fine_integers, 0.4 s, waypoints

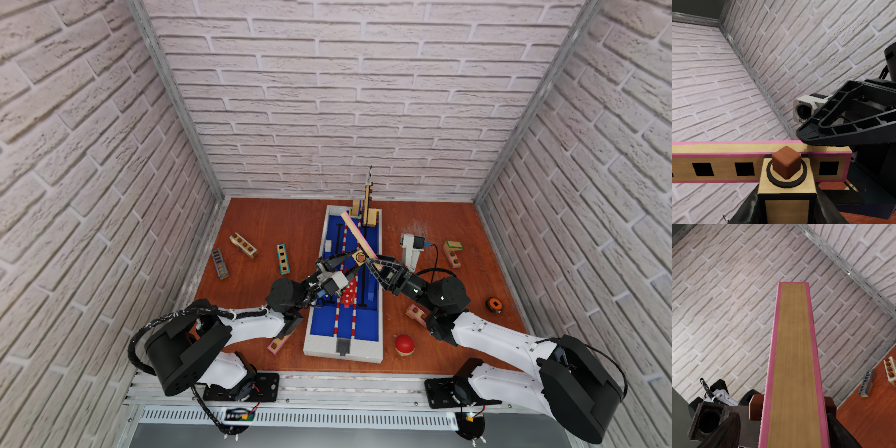R 226 -28 330, 38 86 33, 69 -3 -72, 53. L 234 0 324, 40 -81 42, -62 -58 -53, 31. Camera -118 50 890, 63 1 -78, 2 -100 1
22610,-2813,32972,-12785,-1816,-9607,5322,23351,36,32385,9688,-11486,22836,3105

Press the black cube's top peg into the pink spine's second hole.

24843,-3040,34584,-11319,532,-11476,5390,24879,1576,34164,9835,-10141,23870,0
